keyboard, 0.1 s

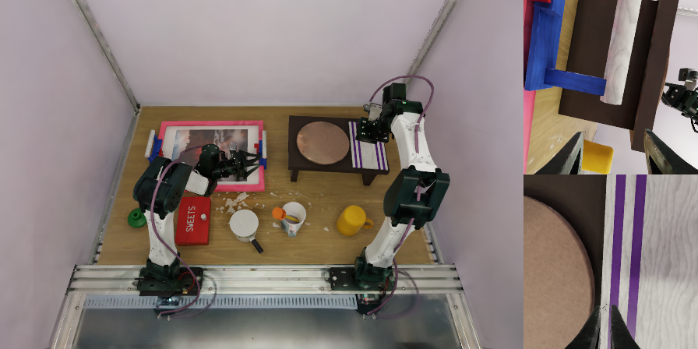R 333 763 599, -21 90 37, 97 24 -4, 0. L -16 855 562, 92 17 36, 10 -97 20, 33. Camera 950, 0 86 51, 100 0 0

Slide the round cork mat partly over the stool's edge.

L> a1 r2
